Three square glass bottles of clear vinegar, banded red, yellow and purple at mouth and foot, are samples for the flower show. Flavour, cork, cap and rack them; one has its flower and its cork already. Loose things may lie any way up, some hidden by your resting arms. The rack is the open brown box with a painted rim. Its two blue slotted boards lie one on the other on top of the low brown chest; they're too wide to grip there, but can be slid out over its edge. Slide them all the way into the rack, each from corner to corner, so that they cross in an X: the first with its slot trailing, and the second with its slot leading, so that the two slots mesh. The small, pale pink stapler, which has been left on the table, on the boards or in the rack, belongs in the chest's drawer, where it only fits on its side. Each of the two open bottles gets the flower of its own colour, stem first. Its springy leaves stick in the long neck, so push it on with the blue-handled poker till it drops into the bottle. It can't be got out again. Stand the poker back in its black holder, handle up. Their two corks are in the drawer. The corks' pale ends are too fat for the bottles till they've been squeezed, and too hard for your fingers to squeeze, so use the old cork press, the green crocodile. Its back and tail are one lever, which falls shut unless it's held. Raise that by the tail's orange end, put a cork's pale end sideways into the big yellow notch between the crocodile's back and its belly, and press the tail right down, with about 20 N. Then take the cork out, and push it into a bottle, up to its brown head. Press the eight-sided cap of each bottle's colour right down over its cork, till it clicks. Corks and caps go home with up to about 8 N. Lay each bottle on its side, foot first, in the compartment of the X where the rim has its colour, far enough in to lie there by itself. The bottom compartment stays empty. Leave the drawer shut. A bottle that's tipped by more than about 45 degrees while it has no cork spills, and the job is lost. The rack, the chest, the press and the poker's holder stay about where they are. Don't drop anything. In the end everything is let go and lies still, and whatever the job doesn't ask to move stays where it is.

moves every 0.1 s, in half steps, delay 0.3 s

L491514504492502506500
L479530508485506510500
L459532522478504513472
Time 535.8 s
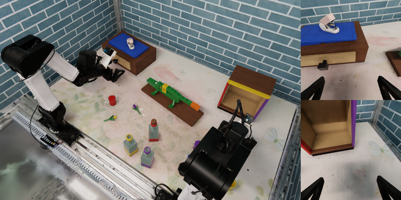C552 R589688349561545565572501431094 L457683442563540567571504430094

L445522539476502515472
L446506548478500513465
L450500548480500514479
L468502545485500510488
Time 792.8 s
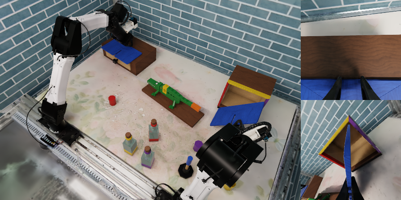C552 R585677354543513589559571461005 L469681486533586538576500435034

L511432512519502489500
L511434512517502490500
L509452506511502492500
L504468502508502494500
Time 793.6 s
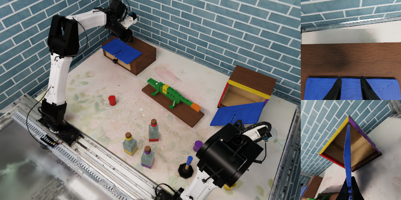C552 R585677354543513589559571461005 L470675487537582544576502435034

L503478500
L503482500
L504490499
hold
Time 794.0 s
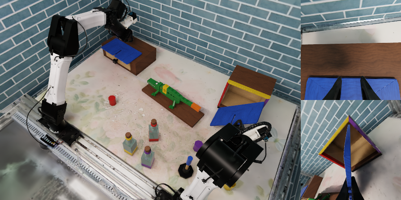C552 R585677354543513589559571461005 L470673487537581545576502435034

L502504499
L500504500
L500504500
L500504500
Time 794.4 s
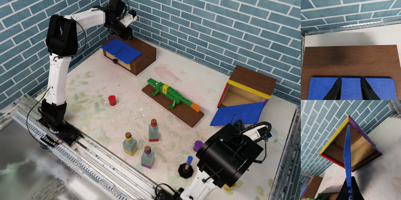C552 R585677354543513589559571461005 L470671487538580546575502434034

L498504501
L500504500
L500504500
L500504500
L500504500
R503498505 L500504500
R507498510
R506498508
R503504505
R502512499 L500504500
R502512499
R502512499
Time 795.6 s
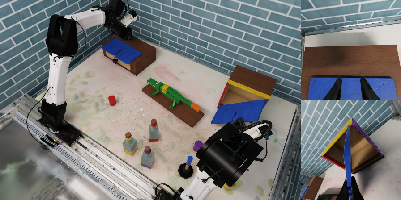C552 R586675355543511590560571462005 L470671487538580546575502434034

R502512499
R502512499
R502512499
R502512499
R502508499
R500504500
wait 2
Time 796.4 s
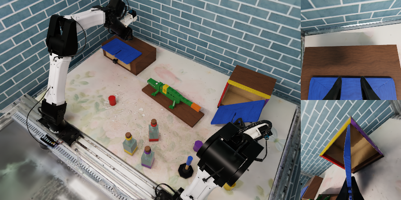C552 R586676355543512589559571462005 L470671487538580546575502434034

R503502505
R506502508
R506502508
R503504505
R498506501
R498508501
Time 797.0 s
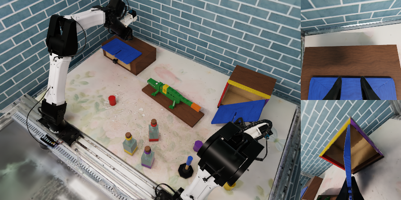C552 R587676356543511589560571462005 L470671487538580546575502434034

R498506501
R498506501
R500504500
hold
hold
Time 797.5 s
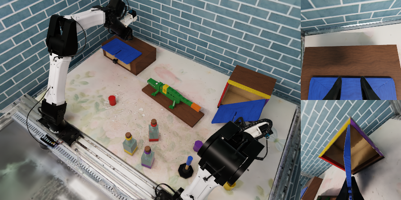C552 R587676357543512589559571462005 L470671487538580546575502434034

hold
hold
hold
hold
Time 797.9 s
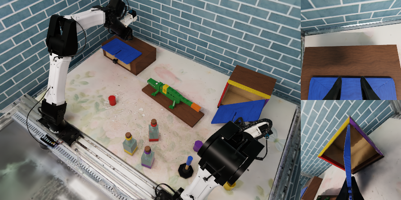C552 R587677357543512589559571461005 L470671487538580546575502434034

R503500505 L498492501
R507502510 L500480503502502503500
R509502513 L497464500516510506500
R509500516 L494450499531520510500
R509498516 L478440476546528516500
R509498516 L469416456561532520500
R510500515 L460396433576536524500
R512500516 L459386426587540526500
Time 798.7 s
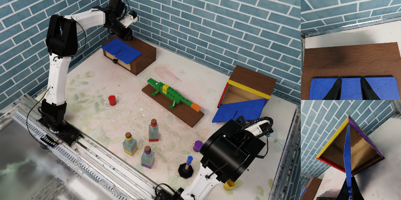C552 R588677359543512589559571462005 L470673486538580546571506430034

R512500516 L458404417592538530500
R510500517 L458424417593536534500
R509498516 L460446420593530537505
R509496516 L465454427592526540505
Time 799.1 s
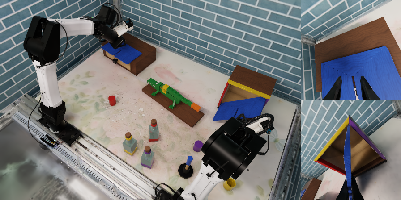C552 R590677361543512589559571462005 L462668471537572558554534423034

R507496510 L474460443589520535500
R503498505 L480462455584516531500
L490462475577510526500
L494464485571508521500
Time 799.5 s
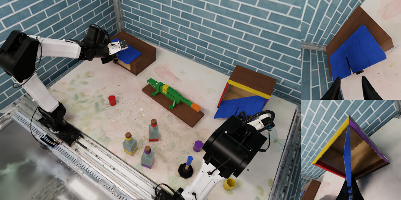C552 R592677364543513589559571461005 L455670452537557573528568432038

L502464499565506515500
L506474505559504514500
L511486512549504514500
L513488515544504513500
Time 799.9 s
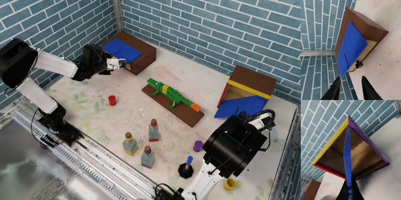C552 R592677364543513589559571461005 L453674444538539584505590456038

L512486524536502509500
L513490528529502506500
L510492532518500502500
L509488537512496496500
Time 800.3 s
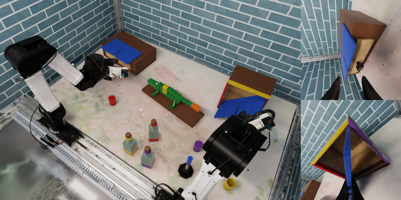C552 R592677364543513589559571461005 L455680445537532587493594468038

L510472532511496492500
L507464524512498489500
L503466515510498490500
L501470512509498491500
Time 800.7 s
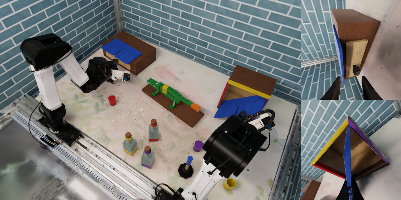C552 R592677364543513589559571461005 L456686448536532587486595471038

L503470510509498491500
L503472510509498491500
L503472510509498491500
L503476508507498493500
L501484504504500495500
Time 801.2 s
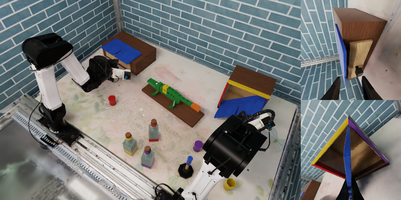C552 R592677364543513589559571461005 L456684449536530588487595473038

L501492502
L500496500
L502496499
L502496499
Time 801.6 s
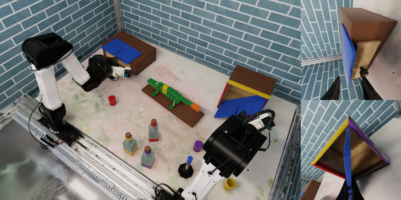C552 R592677364543513589559571461005 L457682451537527589490596475038

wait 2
L505498504
L510500507
L512502514
L512510516
L507518510
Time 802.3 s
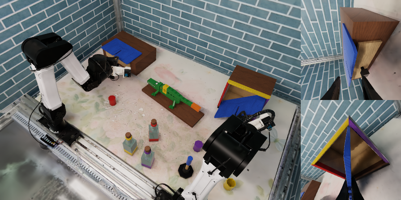C552 R592677364543513589559571461005 L457681451537526589490597476038

L501528504493500505500
L497528500495500506500
L497528500495500506500
L497528500495500506500
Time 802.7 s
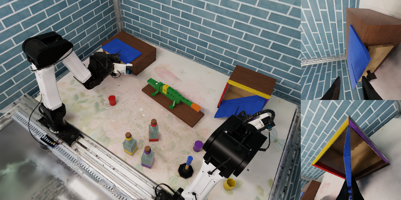C552 R592677364543513589559571461005 L459678453537523590493597478038

L497528500495500506500
L497522500495500503500
L499512498
L500506500
hold
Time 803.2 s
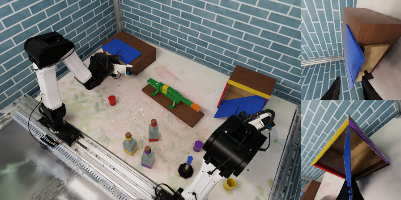C552 R592677364543513589559571461005 L459681453537525590491597477038

hold
hold
hold
hold
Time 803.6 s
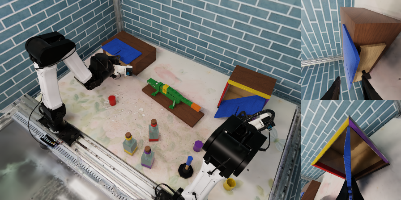C552 R592677364543513589559571461005 L459682453537526589490597476038

R508502511498500501496 L505502511
R517506524 L512504524
R527506537 L514506534
R531506547497502502496 L514504537
R531506547 L509502523
R532506548 L505500511
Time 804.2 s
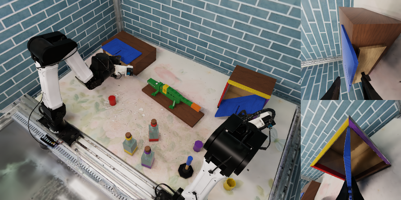C552 R593677366543512589559571462005 L460683455537527589490596475038

R531506544 L504498502
R530506542 L503498500
R526504536 L503496500
R521504529497500502496 L501496502
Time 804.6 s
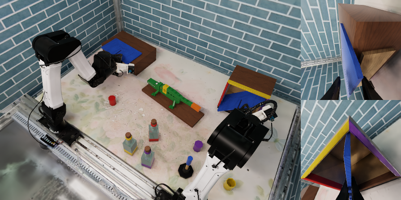C552 R599677375543512589559571462005 L461684459536526589491596475038

R517502524 L501496502
R516500523500500500496
R510500517
R507500510
